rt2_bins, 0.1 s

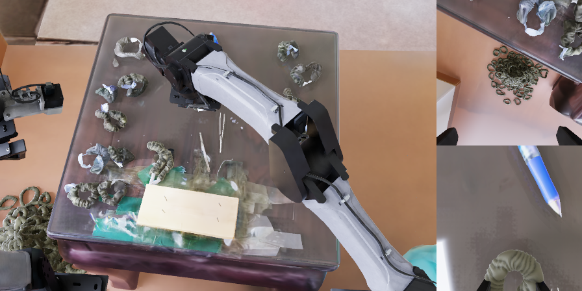R 421 53 27, 38 -11 -92, -14 -99 6, 34. L 253 372 158, 13 0 -99, -91 -39 -12, 92. Camera -88 -7 843, 44 3 -90, 5 -100 0

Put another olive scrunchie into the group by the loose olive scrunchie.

0 127 129 131 128 127 128 171 128 128 128 128 128 128 0
